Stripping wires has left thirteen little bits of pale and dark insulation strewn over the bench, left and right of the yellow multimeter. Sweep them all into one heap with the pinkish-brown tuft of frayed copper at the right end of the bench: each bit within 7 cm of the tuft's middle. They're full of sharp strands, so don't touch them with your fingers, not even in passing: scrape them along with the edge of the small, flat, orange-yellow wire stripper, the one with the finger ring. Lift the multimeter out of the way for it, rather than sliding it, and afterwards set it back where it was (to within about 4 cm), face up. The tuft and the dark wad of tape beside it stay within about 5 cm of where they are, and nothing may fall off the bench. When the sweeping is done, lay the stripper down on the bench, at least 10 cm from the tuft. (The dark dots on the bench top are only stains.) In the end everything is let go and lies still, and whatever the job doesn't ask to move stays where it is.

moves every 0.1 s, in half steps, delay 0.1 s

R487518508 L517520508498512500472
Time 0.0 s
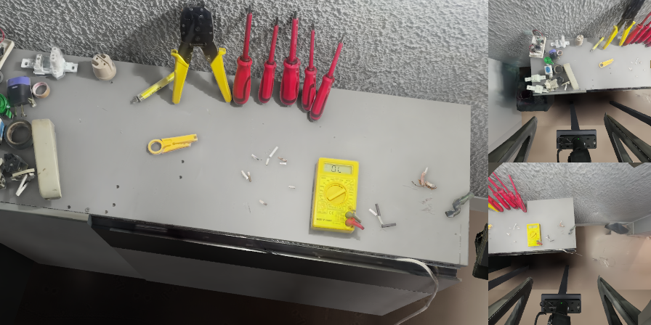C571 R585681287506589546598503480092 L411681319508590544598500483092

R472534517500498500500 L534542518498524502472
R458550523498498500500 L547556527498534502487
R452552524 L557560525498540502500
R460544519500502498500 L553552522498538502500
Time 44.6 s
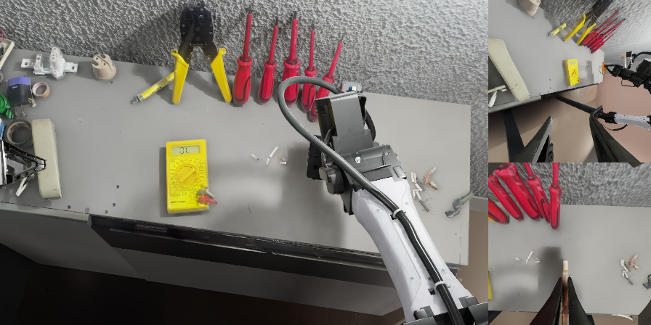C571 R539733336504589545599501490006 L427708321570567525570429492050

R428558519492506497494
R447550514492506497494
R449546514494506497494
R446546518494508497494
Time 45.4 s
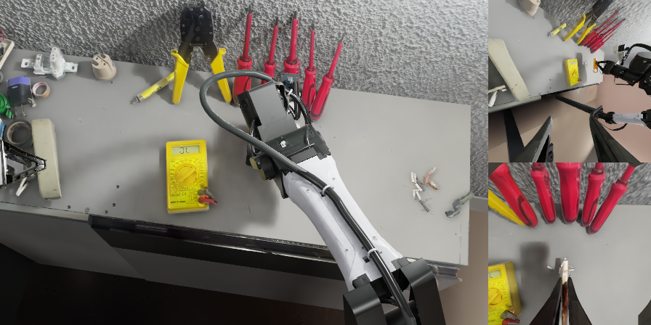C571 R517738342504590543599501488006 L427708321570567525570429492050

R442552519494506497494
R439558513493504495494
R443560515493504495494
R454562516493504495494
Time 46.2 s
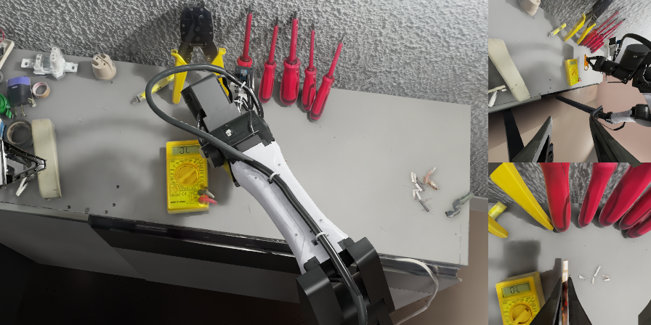C571 R500744348505590543599501486006 L427709321570567525570429492050

R506574497493502495494
R511578489489502491494
R512576484487502489494
R512572484489500491494
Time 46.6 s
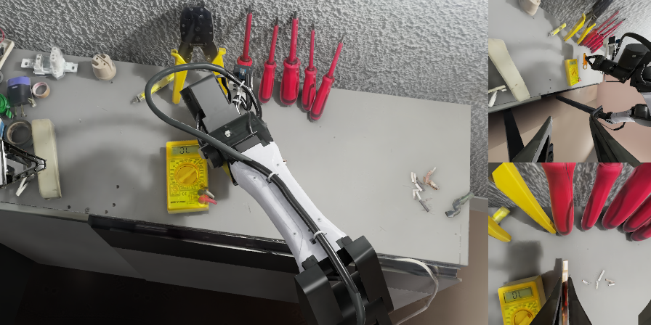C571 R499744349504589545599503486007 L427709321570567525570429492050

R512568486489500491494
R524566483489500491494
R534558482489500491494
R550550482489500493494
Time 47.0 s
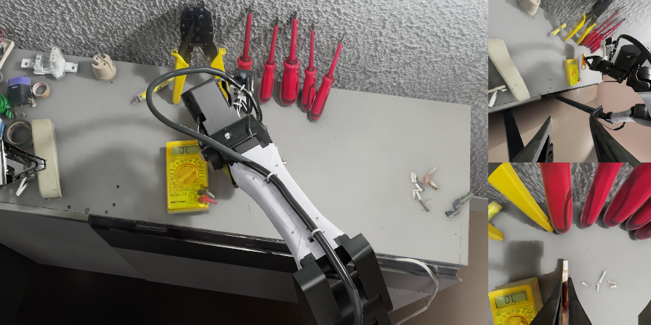C571 R500748348505590544599502486007 L427709321570567525570429492050

R555530487493500495494
R573520489496500496494
R589520485493498495494
R597520483491498495494
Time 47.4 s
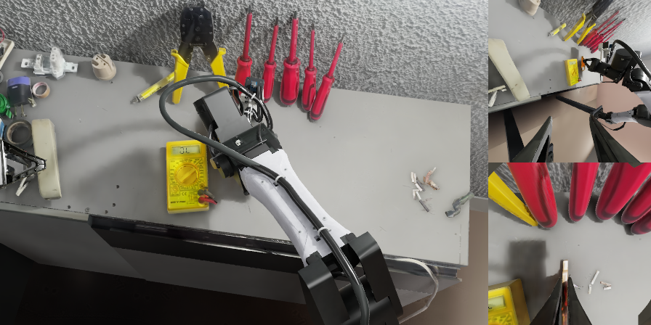C571 R505751347506590544599501485006 L427709321570567525570429492050

R596520479491496495494
R594518479492494497494
R592518477492494497494
R590518475492494499494
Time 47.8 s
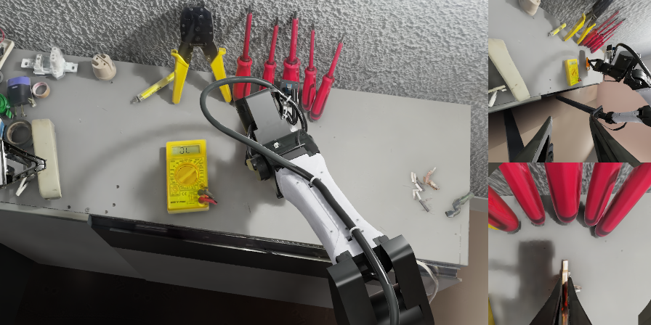C571 R521751345508590544599500483007 L427709321570567525570429492050

R588516476492494499494
R586516474492492499494
R586516476492492499494
R586516474494492501494
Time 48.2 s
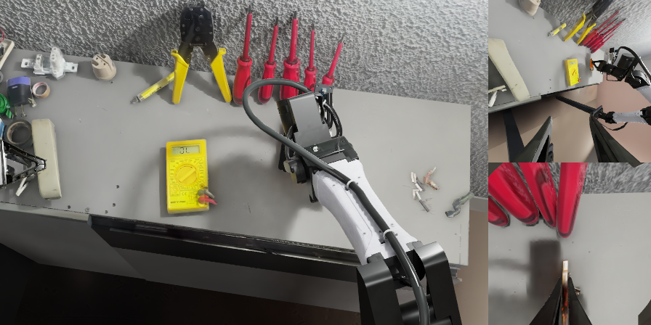C571 R533751344508590543599499483007 L427709321570567525570429492050

R584514474494492501494
R583514472492492501494
R582514474494492501494
R580512475494492501494
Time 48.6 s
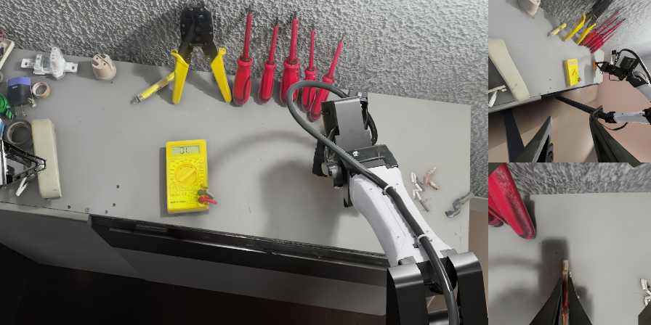C571 R549751342508590543598499483007 L427709321570567525570429493050

R580512475494492501494
R576512475494492501494
R574512475496492502494
R568512476496490502494
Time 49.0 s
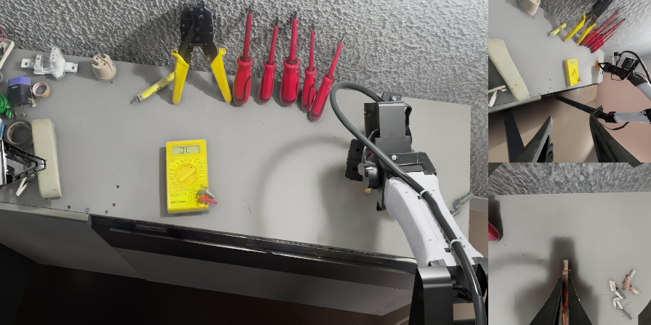C571 R560751340509590542598499482007 L427709321570567525570429493050

R562510477496490502494
R554510478496490502494
R550510478496492502494
R530510482496492502494
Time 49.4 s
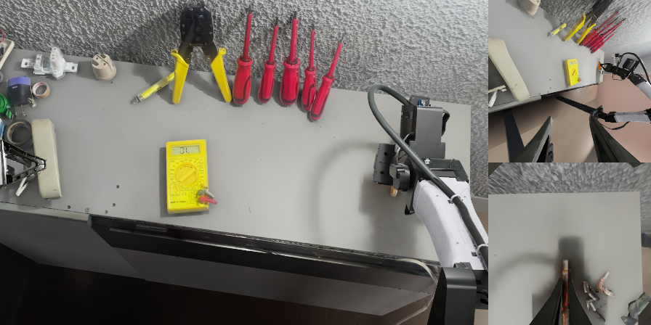C571 R571751338508590542599499483007 L427709321570567525570429493050

R514510484496492502494
R502508486496492502494
R501508488498494502494
R501508488498494502494
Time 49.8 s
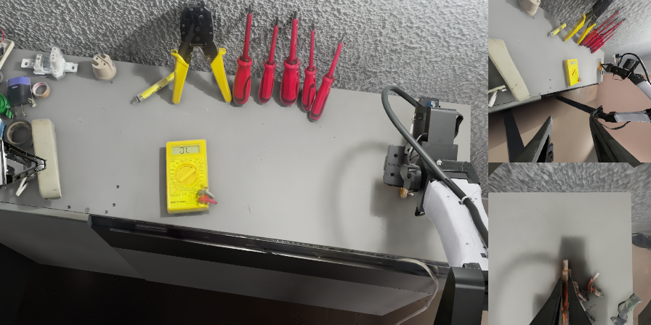C571 R574751338508591542599498484007 L427709321570567525570429493050

R500508486496496504494
R480486484
R460462483
R439452477
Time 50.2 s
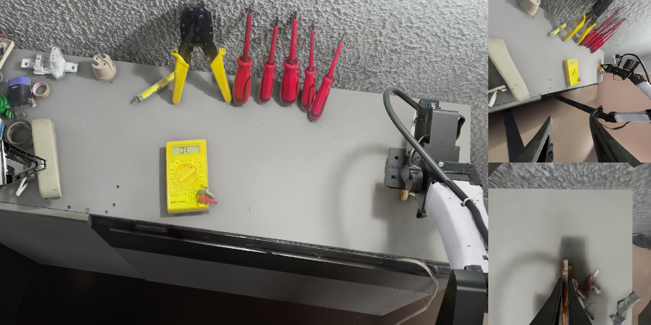C571 R573751336507592540599499485007 L427709321570567525570429493050

R421448481506498501494
R415452478508500501494
R443470480
R449474478502508498494
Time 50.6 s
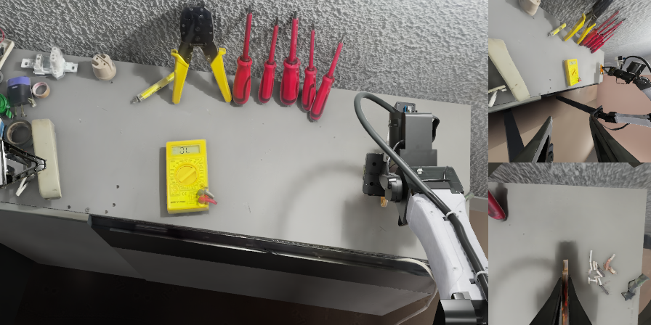C571 R561744332503591540600501490007 L427709321570567525570429493050

R451476476502508498494
R443472475502508498494
R449470480504508498494
R460474485504508498494
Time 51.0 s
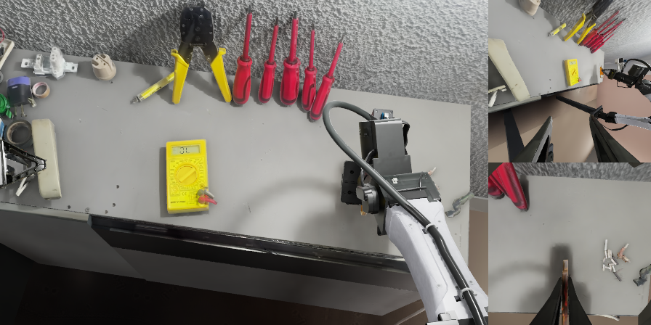C571 R551741327503592539600500491007 L427709321570567525570429493050

R470478487504508498494
R477482489504508498494
R479484490504508498494
R481484492504506498494
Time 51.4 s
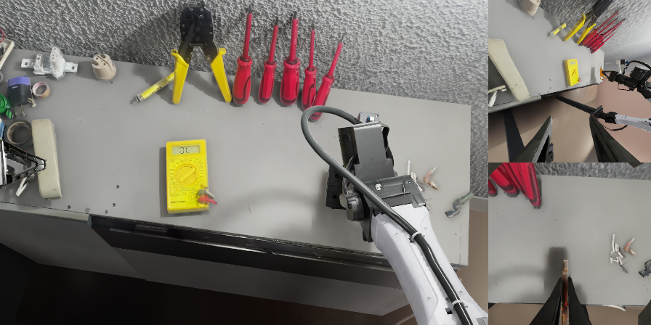C571 R546739325504592539599500490007 L427709321570567525570429493050

R483486494504506498494
R485486494504506498494
R485486494504506498494
R487486493504506498494
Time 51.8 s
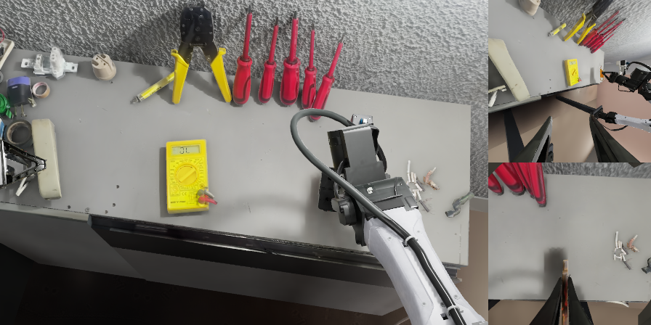C571 R544738324504592540599500489007 L427709321570567525570429493050

R492488497504506498494
R496490498504506498494
R498490498504504498494
R498490498
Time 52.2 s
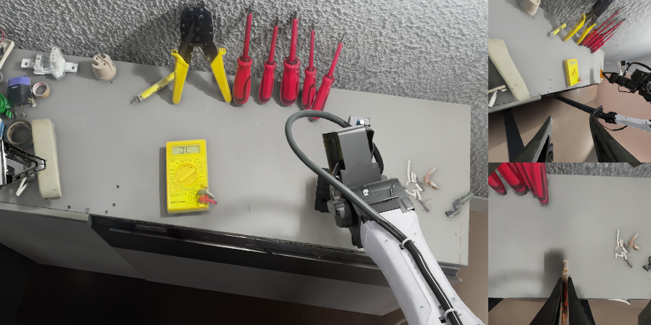C571 R543738323504592540599500489007 L427709321570567525570429493050

R498490500
R498490500
R498494500
R500496500
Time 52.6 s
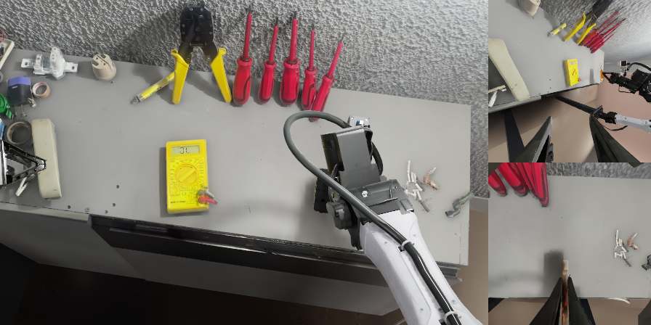C571 R543737323505591541599500488007 L427709321570567525570429493050

hold
hold
hold
hold
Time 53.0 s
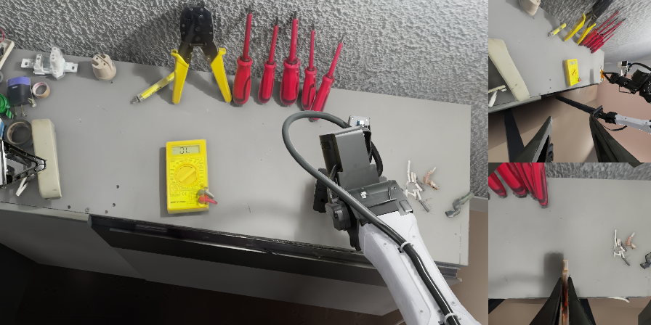C571 R543737323506591541599499487007 L427709321570567525570429493050

hold
R481506508501500512494
R461514515503500524494
R438524523505498540494
R422536523502498550494
R414548520497496557494
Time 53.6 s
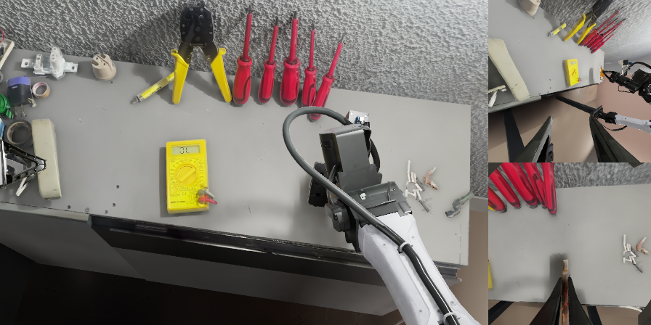C571 R538736327497588547599510486007 L427709321570567525570429493050

R409558517493494557494
R407564513491494559494
R407562511491492559494
R408562507488492556494
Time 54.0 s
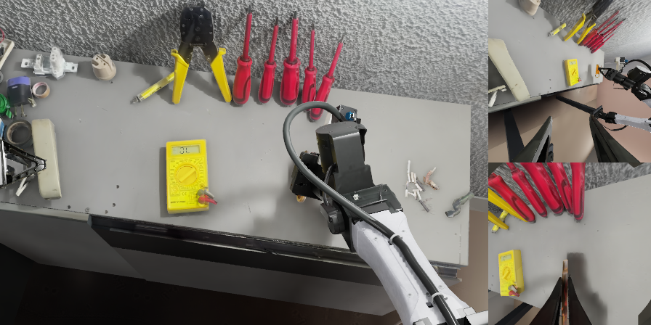C571 R527739333474581553592537489007 L427709321570567525570429493050

R412566504488492552494
R423570497486494538494
R436572489485494524494
R458558487486494514494
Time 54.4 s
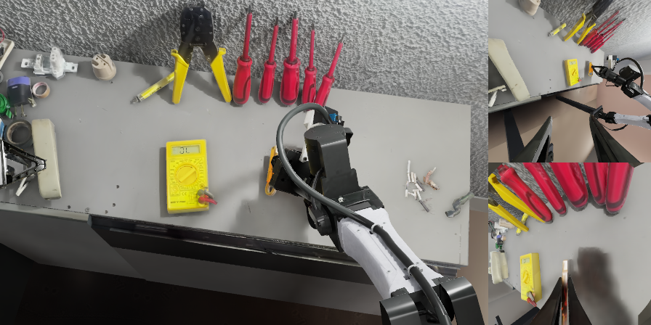C571 R515745337456572554582557491007 L427709321570567525570429493050

R477542491489496509494
R489530493491496507494
R493528493493496505494
R493530493493496505494
